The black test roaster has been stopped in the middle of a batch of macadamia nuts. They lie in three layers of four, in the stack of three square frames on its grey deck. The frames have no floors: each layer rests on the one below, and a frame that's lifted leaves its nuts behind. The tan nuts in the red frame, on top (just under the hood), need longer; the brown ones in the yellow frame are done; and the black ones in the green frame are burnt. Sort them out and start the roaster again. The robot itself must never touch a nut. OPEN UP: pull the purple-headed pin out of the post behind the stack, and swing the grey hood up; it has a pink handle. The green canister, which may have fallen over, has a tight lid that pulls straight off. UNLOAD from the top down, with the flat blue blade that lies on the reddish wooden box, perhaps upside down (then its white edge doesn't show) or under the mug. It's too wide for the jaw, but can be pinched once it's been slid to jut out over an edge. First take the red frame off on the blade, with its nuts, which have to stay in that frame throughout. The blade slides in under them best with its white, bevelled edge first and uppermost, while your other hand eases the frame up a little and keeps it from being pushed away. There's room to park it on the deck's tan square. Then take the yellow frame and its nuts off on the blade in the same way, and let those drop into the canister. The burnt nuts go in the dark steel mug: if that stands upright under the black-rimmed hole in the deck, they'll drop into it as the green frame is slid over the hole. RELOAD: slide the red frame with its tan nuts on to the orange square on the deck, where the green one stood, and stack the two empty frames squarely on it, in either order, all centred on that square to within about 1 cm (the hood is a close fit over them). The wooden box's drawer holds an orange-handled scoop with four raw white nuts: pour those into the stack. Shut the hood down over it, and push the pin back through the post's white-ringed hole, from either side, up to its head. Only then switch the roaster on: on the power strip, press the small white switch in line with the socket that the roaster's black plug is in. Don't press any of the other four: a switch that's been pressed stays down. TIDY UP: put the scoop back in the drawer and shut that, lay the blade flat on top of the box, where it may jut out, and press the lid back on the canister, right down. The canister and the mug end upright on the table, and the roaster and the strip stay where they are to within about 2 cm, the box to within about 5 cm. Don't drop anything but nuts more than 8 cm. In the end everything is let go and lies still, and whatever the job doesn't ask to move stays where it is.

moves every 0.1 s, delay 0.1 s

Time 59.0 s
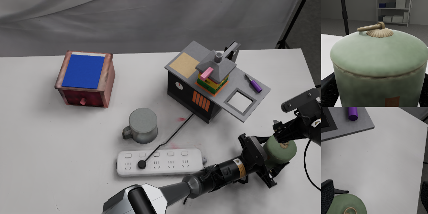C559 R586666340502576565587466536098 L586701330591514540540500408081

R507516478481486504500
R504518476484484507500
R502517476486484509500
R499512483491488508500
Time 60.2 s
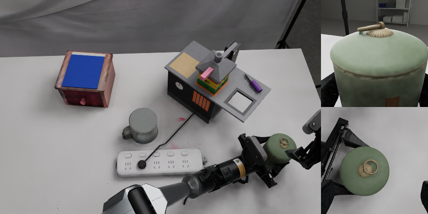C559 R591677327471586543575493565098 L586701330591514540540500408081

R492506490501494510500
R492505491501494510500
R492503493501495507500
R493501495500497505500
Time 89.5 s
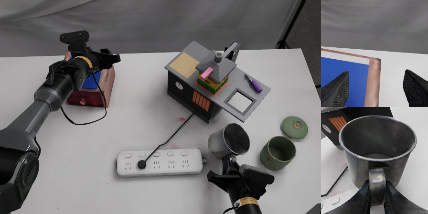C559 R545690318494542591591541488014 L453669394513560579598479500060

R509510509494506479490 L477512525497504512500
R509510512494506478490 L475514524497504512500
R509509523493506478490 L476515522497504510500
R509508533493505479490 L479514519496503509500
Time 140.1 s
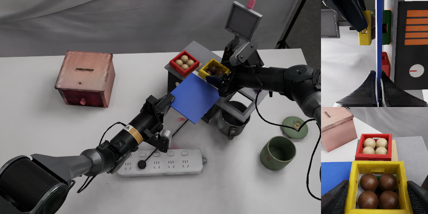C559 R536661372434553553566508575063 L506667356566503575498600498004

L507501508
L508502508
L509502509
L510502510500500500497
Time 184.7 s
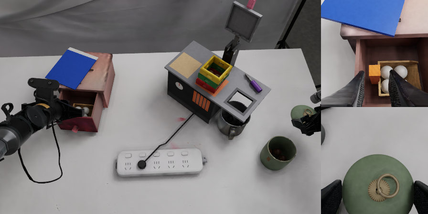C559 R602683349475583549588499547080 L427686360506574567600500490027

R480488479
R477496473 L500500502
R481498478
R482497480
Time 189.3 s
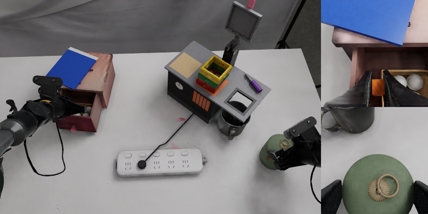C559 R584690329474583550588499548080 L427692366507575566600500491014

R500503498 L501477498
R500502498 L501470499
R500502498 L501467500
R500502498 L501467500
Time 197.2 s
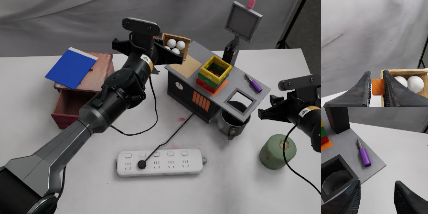C559 R573653349496559580599492511038 L500632380528529592596500471014

R493452521522504507500 L535498499507507503490
R492449523524505508500 L532502496507505507490
R494445526527505510500 L531506493507503511490
R495444526527505512500 L528510491506501514490
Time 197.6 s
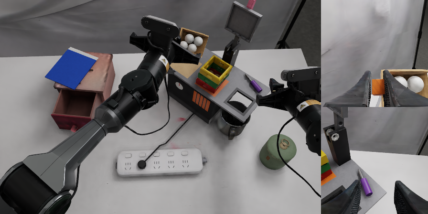C559 R571645354496545589600496506038 L509631380533523592593506465014

R497444527527504513500 L521508492506499515490
R496443526527502512500 L514505495506499516490
R495443527527499511500 L510502497506499516490
R494443528527497510500 L508501497506499516490
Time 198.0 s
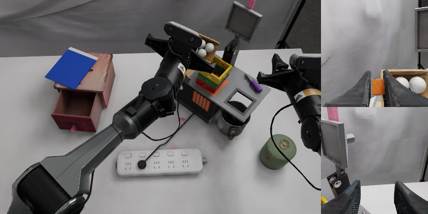C559 R571632364497519598599510501038 L517631378531521593590524464014

R495455519521497507500 L506503498503499511490
R491457520519494507500 L507504497502499510490
R488457523518492507500 L507505497502499510490
R489461520516492507500 L506506498502499508490
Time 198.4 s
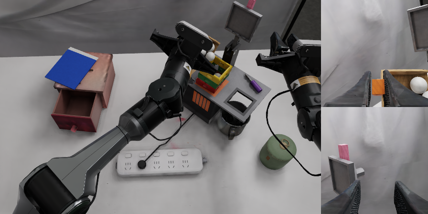C559 R568624373491501600598518509038 L518629377528520594587537466014

R483464521514489506500 L506506498502499508490
R480467522512486506500 L506506498502499508490
R480470520511487505500 L506506498502499509490
R481475516508487504500 L506506498502499509490
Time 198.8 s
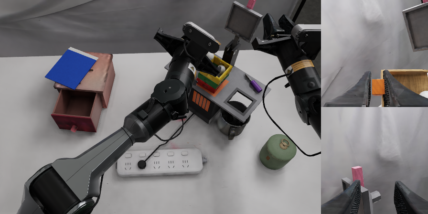C559 R562619381478492597594524523038 L520629376527519594584543467014

R482479513506489503500 L506506498502499508490
R484481511505490503500 L505507498501499507490
R486482509504491502500 L505507498501499507490
R491481504505494501500 L504507499501499506490
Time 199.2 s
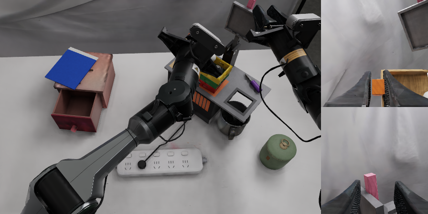C559 R557619386469491594591526533038 L521628376525519595582549469014

R495481500505496501500 L505506499501499507490
R497481498505498501500 L507506498502499509490
R498480498505499501500 L508505497503499511490
R499480498506499501500 L509506496503500512490
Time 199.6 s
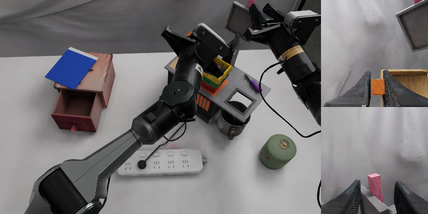C559 R556619387466491594590527535038 L522627376524517596578555471014

R499481498505499501500 L509506496503499513490
R499485498504499500500 L509505496504499513490
R499490498 L506506498502499510490
R500494498 L504508499501499506490
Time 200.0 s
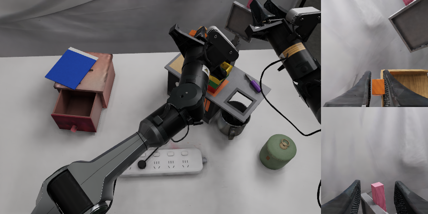C559 R556615387465488593589526537038 L524627375522516596571565473014

R500496498 L502508500500499504490
R500496498 L501508500
R500497499 L502508500
R500497499 L502508500
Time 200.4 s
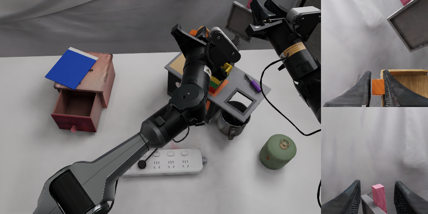C559 R556615387465487593589526537038 L524627375521516596571566473014

R500498499 L502507499
L502504499
L501502499
hold
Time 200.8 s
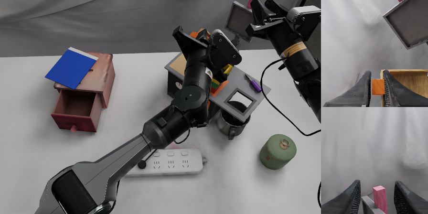C559 R556614386465487593589526537038 L525628374521517596570567473014

hold
hold
hold
L489495504499500499490
L478490508498499499490
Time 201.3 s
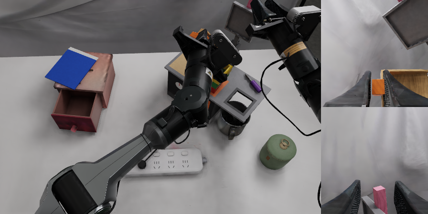C559 R556614386465487593589526537038 L525629374521517596569567473014

L465493508494498497490
L456496508490497495490
L456501506489496493490
R497503506 L458506503488496493490
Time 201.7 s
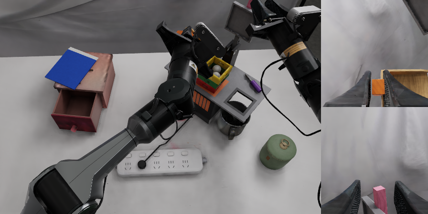C559 R556614386465487593589526537038 L512628377516525596572563472014

R494505512 L459509501488497492490
R490508516 L460510500488497492490
R490513519 L459510499488497492490
R490515519 L459511498489497492490
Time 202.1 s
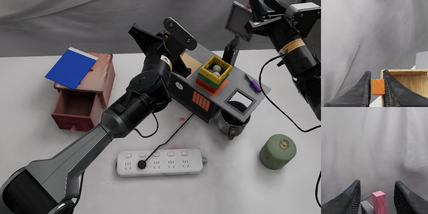C559 R554614390465485592589525538038 L498632376512537592578554468014

R491515519 L460511497489497491490
R494512513 L461512496489496491490
R496510508 L462512495490496491490
R497508505 L462513494490496491490
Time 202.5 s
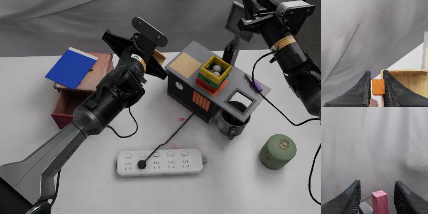C559 R553616393465486592589525538038 L483637374510548587584544467014

R498507504 L462514494491496490490
R498507504 L462514495491496490490
R498507504 L463513495491496489490
R498506503 L463513495492495490490
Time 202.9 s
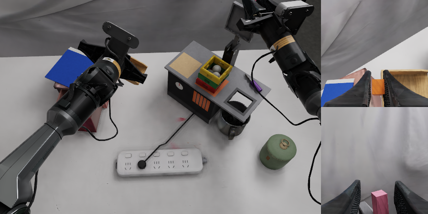C559 R552617394465486593589525537038 L470644372508557582589533468014

R499504502 L464514495493495490490
R500502501 L464515495494494490490
R497500497501501496500 L463515496494494490490
R494499494502501492500 L463515497495494490490
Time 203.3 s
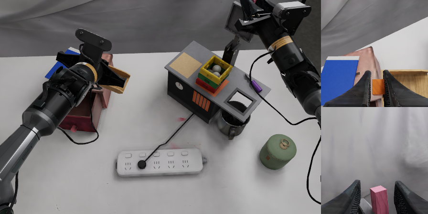C559 R552618394465487593590525537038 L458650369508564577593523471014

R492499491502501489500 L463514498495494490490
R491498488502501487500 L464514498496493490490
R490498486502501486500 L464515499497493491490
R488498485502501485500 L464515499497493491490
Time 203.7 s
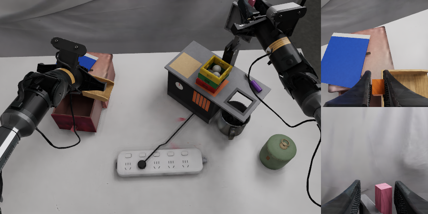C559 R550619392466490593593512535038 L444658367508570571597512478014

R486498484503501483486 L463516500497493492490
R485499483504500482486 L463516500497492492490
R487498485503500485493 L471513501499493494490
R485499484503499484500 L477513502499495495490
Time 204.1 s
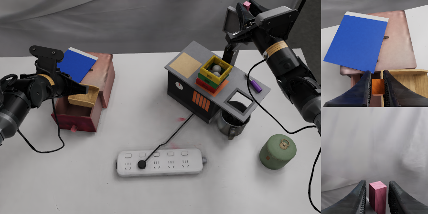C559 R547619388465494593594492534025 L432663365507574567599504485014

R484500482504499481500 L480514503500495496490
R482502480505499479500 L486514503500497497490
R482503480505499477500 L490513503501497497490
R482505480505499477500 L494511503501497497490
